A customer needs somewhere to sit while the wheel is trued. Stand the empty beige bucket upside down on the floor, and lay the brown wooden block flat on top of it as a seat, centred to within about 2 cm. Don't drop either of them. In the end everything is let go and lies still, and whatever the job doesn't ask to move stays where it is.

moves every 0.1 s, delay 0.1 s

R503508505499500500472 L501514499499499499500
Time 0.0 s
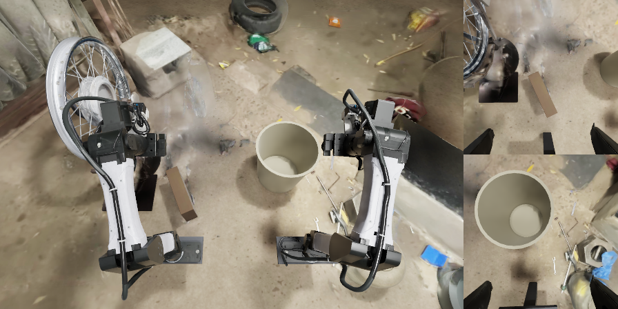C563 R582668343502588548600499496092 L435664343501586552600499500092

R506516511498501501472 L501528498497498499500
R510527517497501502486 L502543496495496498500
R513534520495501503500 L503548494495494497500
R514540522494500504500 L504556493494491497500
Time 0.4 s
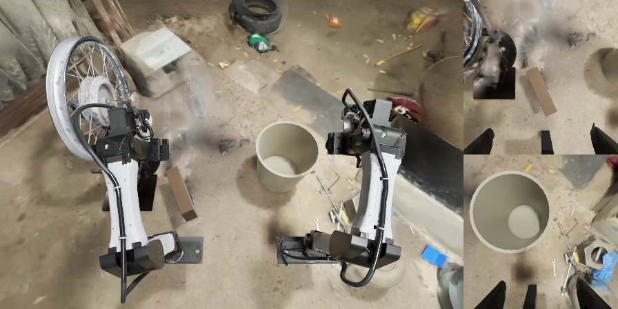C563 R585673347503589546600500495065 L435675343502588547600497502092

R513542525493499505500 L504561493492490497500
R512544525493498506500 L503566492490488497500
R511545525493497507500 L502567493489486497500
R510545524493496507500 L502567494489485497500
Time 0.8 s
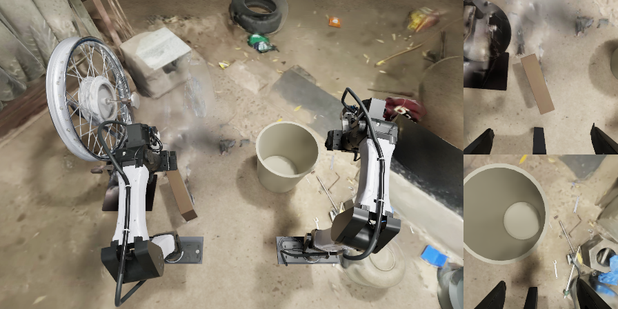C563 R590687355500592539600504492065 L436697342502592538599494511092

R509544524494495507500 L502569495489485498500
R507543522495495507500 L501569495488485499500
R506541520495495507500 L501566494488486499500
R504538518495495507500 L500560495490487500500
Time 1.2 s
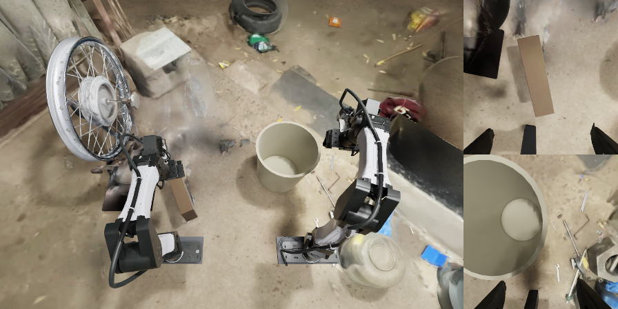C563 R594702363493594532599510493065 L437721341500596527597493525092

R504536518496495506500 L500556496491488501500
R503530518499495505500 L499551497492490501500
R503525518500496504500 L499547497493491502500
R501521515501496504500 L499542497494492502500
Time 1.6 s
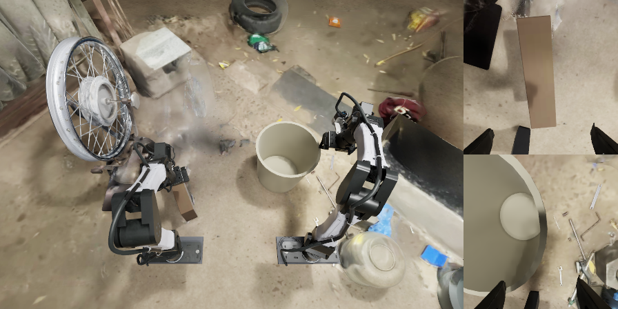C563 R595715368487596525599515495065 L437740340498598518593496535092

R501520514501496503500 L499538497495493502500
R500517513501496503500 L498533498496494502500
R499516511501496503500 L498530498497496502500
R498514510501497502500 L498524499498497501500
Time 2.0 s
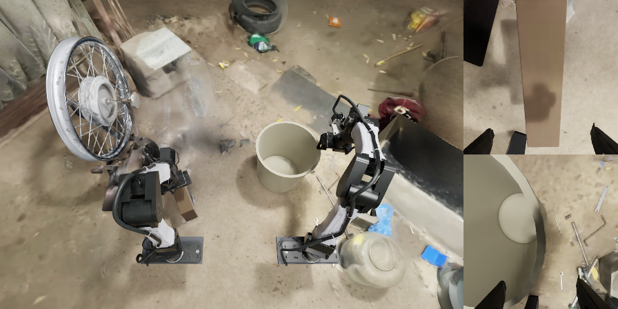C563 R595722371484596524598517496065 L437753341496599513591498541092

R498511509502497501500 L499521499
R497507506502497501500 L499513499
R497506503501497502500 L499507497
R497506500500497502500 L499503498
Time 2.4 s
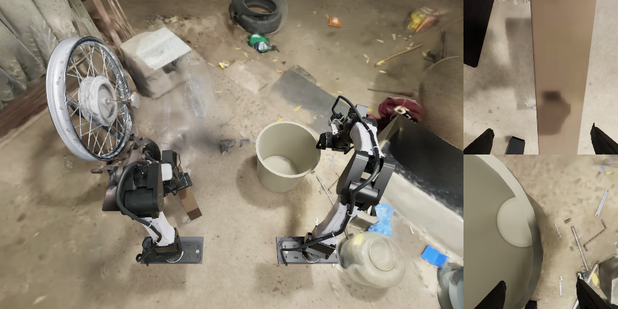C563 R596724373484595525599517497065 L437758341496599512590499543092

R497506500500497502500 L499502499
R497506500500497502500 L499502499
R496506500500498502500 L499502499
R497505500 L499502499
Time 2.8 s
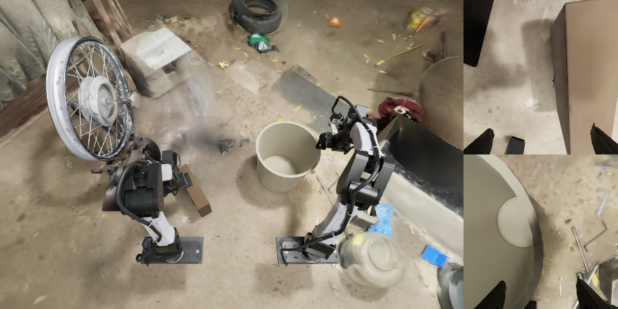C563 R596725373483595525598518498065 L437759341496599512590499543092

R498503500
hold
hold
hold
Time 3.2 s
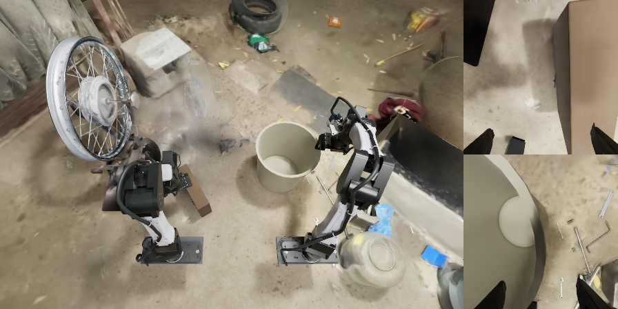C563 R595726373482595525598519499065 L436759340495599511590500543092

hold
R500502502 L510500503500498500500
R501505503 L519500506500496500500
R500509504 L529499510500494500500
R499511504 L533497515501491500500
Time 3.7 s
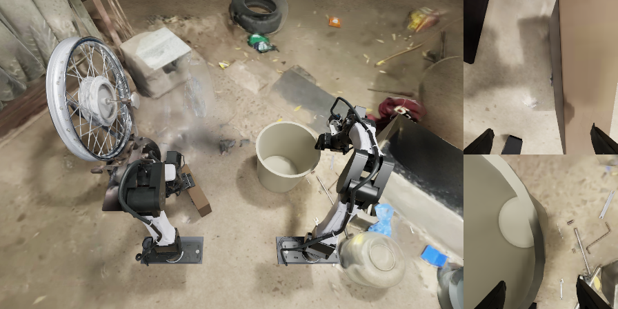C563 R595727374482595525598519499065 L440760340494599510590501544092

R497514503 L530497520502489500500
R496517503 L526499522503489500500
R494519504 L515505519503491500500
R493519504 L509509515502493500500
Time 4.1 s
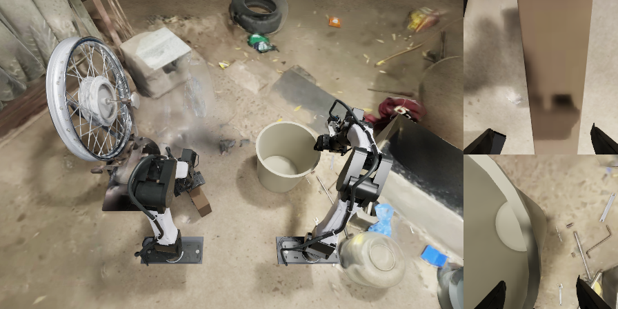C563 R595732376482595526598518500065 L450762343493599509587502549092

R493520504 L502515514503495500500
R493520505 L500518516503497500500
R493520504498502500490 L498519513
R493519504498502500490 L497519511
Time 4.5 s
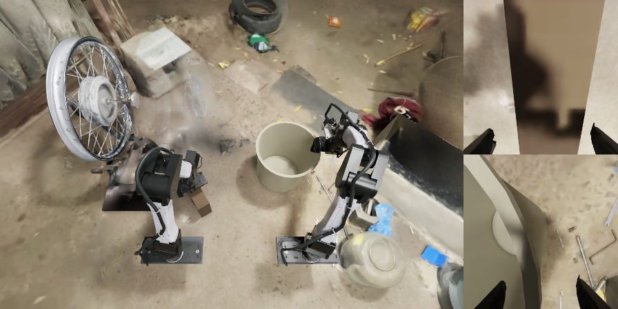C563 R594739377482595526598519501063 L451769344493599509585502553092

R495516503498502500486 L498515513
R496513503498502500490 L498511512
R497508501499502500460 L498504513502500500460
R498504501499502499460 L499499514503500500460
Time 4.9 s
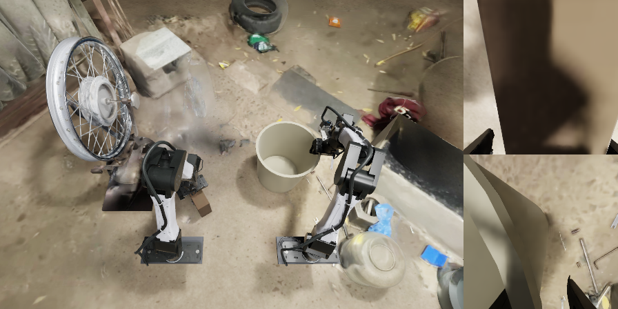C563 R592744378481595525598519501038 L451775344493599507585502553082

R499501500499502499472 L498497514503500500460
R500500500499501499488 L494497511503500502460
R501500500499502499488 L495497511503500502460
R501500500499502499488 L495497511503499502460
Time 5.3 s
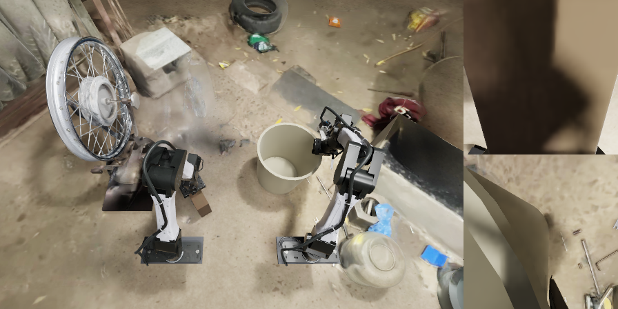C563 R592744379481595525598520501013 L452775344494600508585501553061

L495497511503499502490
L495497511503500502490
L495497511503500502490
L495497510502500502490
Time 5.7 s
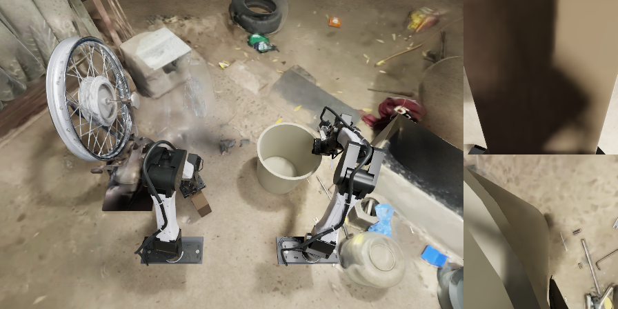C563 R592744379481595525598519500013 L452775344494600508585501553061

L495497510502500502490
L495497511503500502490
L495497510503500502490
L495497510503500502490
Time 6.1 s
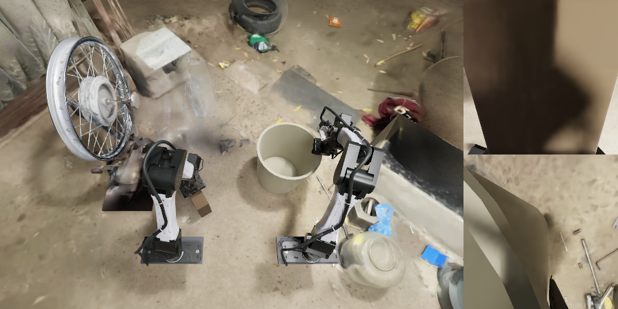C563 R592744379482595525598519500013 L452775344494600507585501553061

L495497510503500502490
L495497510503500502490
L495498510503500502490
L495498510503500502490
L495497510503500502490
R495470510506500504490 L496477521507499502490
R490441519512499507490 L496458533512499502490
R481425523514499509490 L500446526513507502490
R471412528518499511490 L509437518515515501490
R460420529519499512490 L521445505515527499490
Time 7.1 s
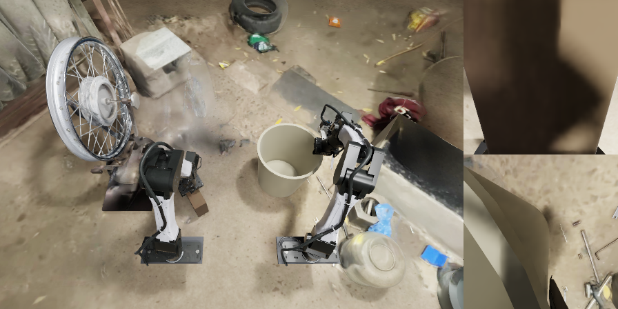C563 R591741377482596520598519497013 L449770345491599507585504552061

R452433527518498512490 L528462488511535498490
R448449522515498512490 L535480473505541499490
R448460519512498512490 L538489466502544499490
R450461519512499511490 L543488472503545497490
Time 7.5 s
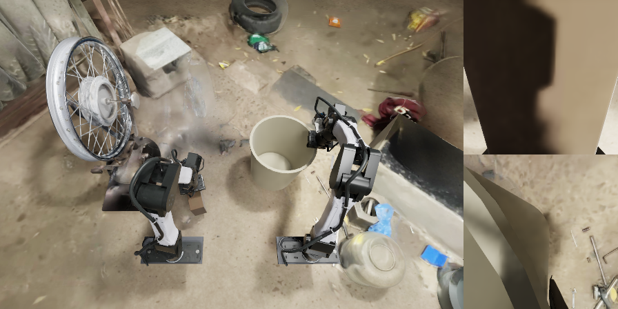C563 R581733381481595524598520500013 L455762340494599515597503523061

R452461518512500511490 L546484481506545496490
R452460518512500511490 L551481490509545494490
R452460518512500511490 L554481492508545493490
R452459518511500511490 L556482491507545493490
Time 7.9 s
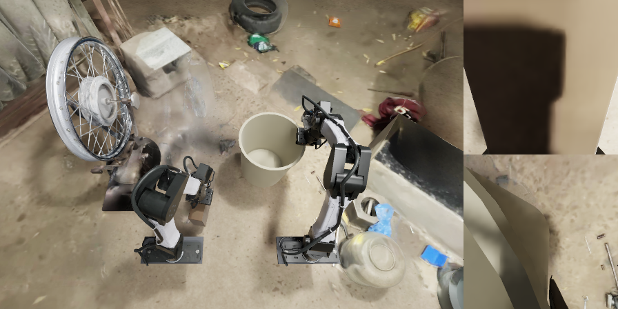C563 R570732384479594526598521501013 L465763331499599514598504479061

R452458519512500511490 L558483490505544493490
R452457520512500511490 L561483491505544492490
R452456522512500511490 L564482493505544492490
R452456522512500511490 L565482495505543491490
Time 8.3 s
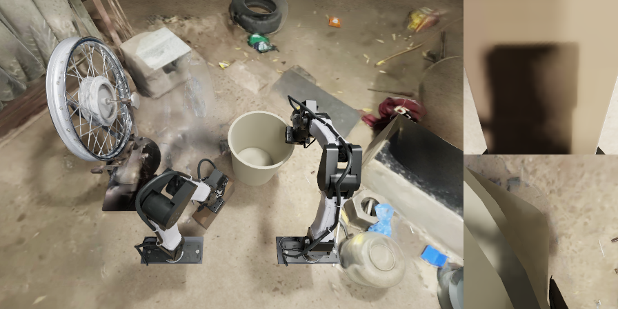C563 R559732386479594526598521501013 L478762325505599513579504439061

R453456524512500511490 L565482497504542491490
R454458523512500512490 L562483496503539491490
R456461522511500512490 L559484494502538491490
R459467520509499512490 L556486493501535491490
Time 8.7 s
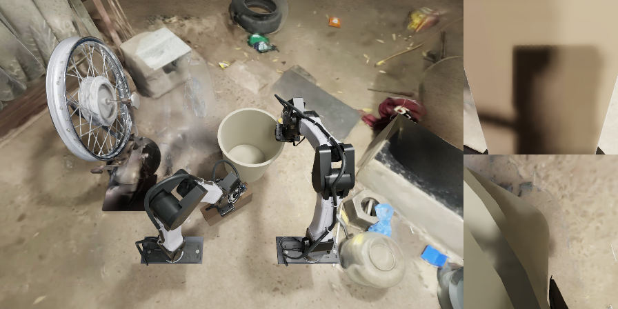C563 R548729388479593529598521501013 L491762324510599512549506413061

R460471518508499511490 L554486493500534491490
R463478516507499511490 L551490493500531491490
R464483515507499511490 L550492493500529490490
R469491514507499511490 L542500492499523490490
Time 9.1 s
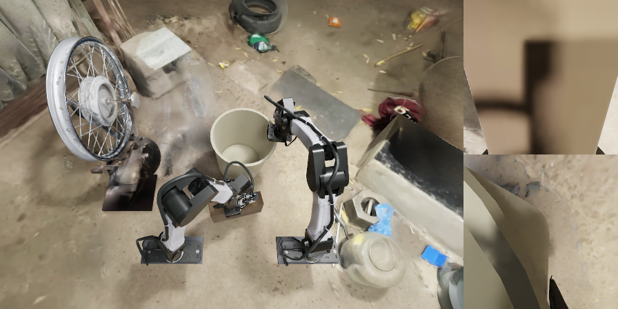C563 R541731389479594528598522501013 L500764322510599507520505402061

R474498511506499511490 L536506492498518490490
R479500507504499510490 L529507492497512491490
R483504502502499510490 L523506491497509491490
R485503501502498508490 L522502491497506491490
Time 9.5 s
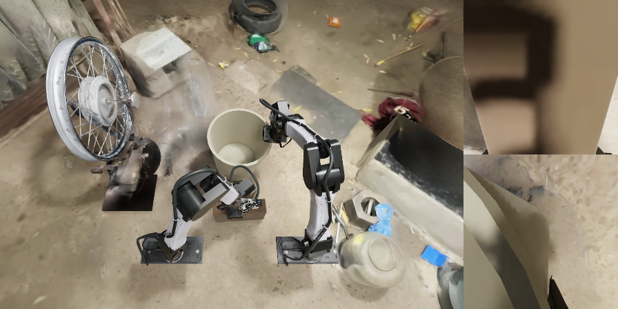C563 R538737391479593531597522500013 L503771321510599505506504400061

R486499503503498508490 L522500491497505491490
R491495501502499505490 L516497488496504493490
R495495499501499502490 L512496485495504495490
R498498496499499500490 L509496483494504496490
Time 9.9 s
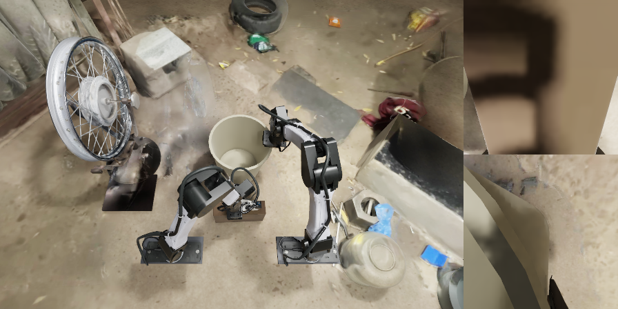C563 R539744389481594528598520499013 L503775321510599505505504400061

R502503492497499498490 L504499481493504498490
R501502492497499498490 L505499481494504497490
R500501494 L505498481494504497490
R499501494 L505499481494503497490
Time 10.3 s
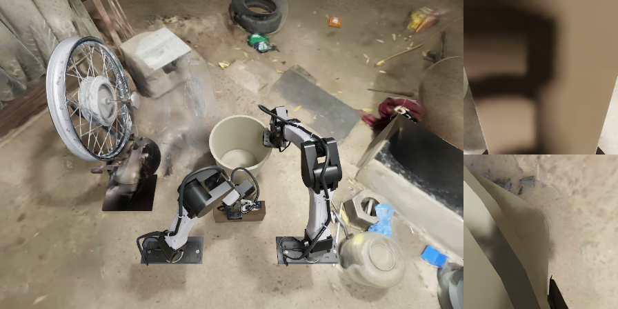C563 R540744389482594528598519497013 L503775321510599505505504400061

R499501495499497499490 L505498481494504497490
R498501495499497499490 L505499481494504497490
R498501494499497499490 L505499481494504497490
R499501495499497499490 L505499481494503497490
R499501495499497499490 L504499482494503497490
R499501495499497499490 L504499483494503497490
R499501495499497499490 L504499484493503497490
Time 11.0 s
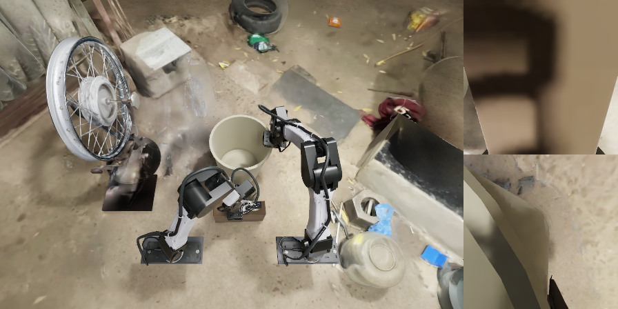C563 R540744389482595527598519497013 L503775320510599506505505400061

R499501495499497499490 L505499485494503497490
R499501496 L505499486494503497490
R501501497 L505499486494503497490
R501501498 L505499488494502497490
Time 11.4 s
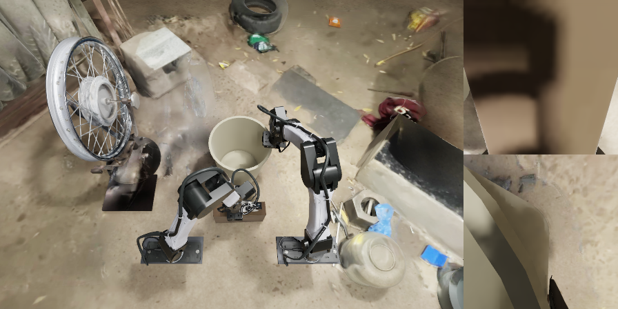C563 R539744388483595527598518499013 L503775319510599505503505400061

L504499494495501497490
L503498505499497498490
L502498508501496498490
L502498508501496498490
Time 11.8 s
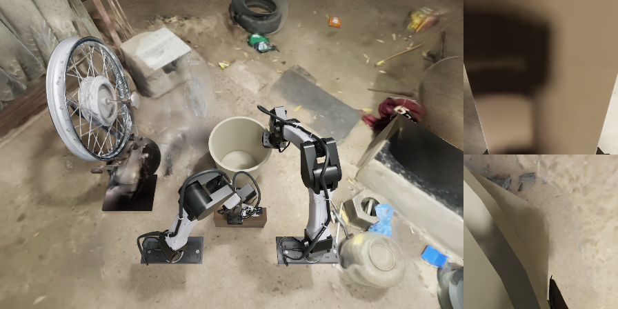C563 R539744388483595526598518500013 L504775314511599499499499400061

L502498506500497499490
L501498506
L503498506501497499490
L503499506501497499490
L502499505
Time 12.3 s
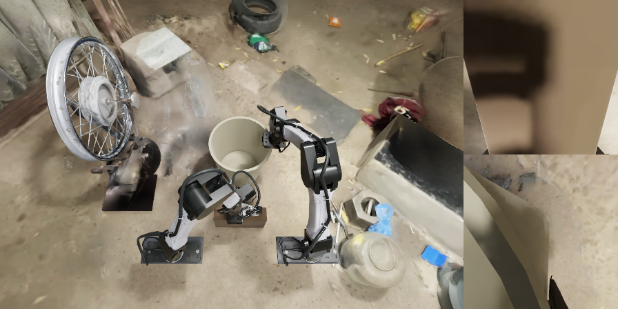C563 R539744388483595526598518500013 L504775315512599498499498400061

L502499504
L501499504
L501499503
L502499503
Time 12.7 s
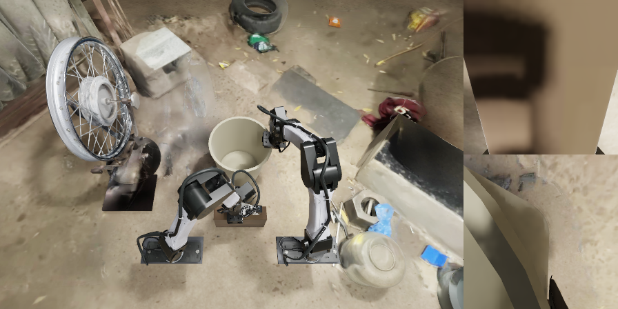C563 R539744388483595526598518500013 L504775315512599498501498400061

L501499502
L501499502
L501500503
L501500502
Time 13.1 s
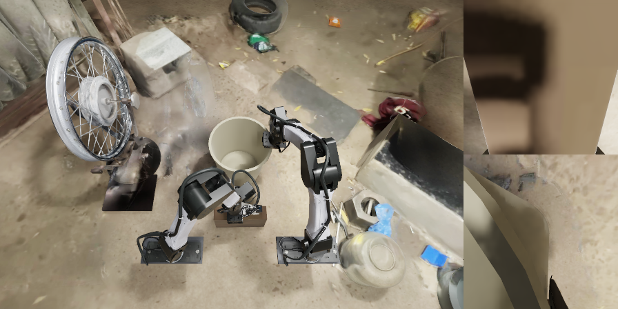C563 R539744388483595526598518500013 L504775315512599498502497400061

L501500502
L501500502
L501500502
L501500503
R500501499500500500540 L500500503502501500532
R500501499500500500540 L500500503502501500532
R500498504501501501540 L499500502502501501526
R497490515505502502540 L492502500502501504500
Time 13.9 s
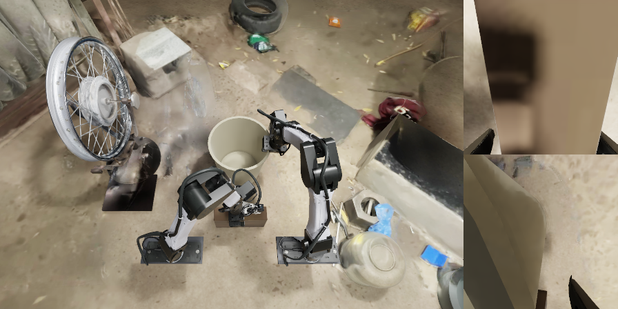C563 R540747383484597520599516501054 L506774316516599497502497400091

R496489516505502502534 L490503500502500504500
R497490515505502502515 L490503501502500504500
R497491513504502502500 L491503500502500504500
R499495507502502501500 L492503499501501503500
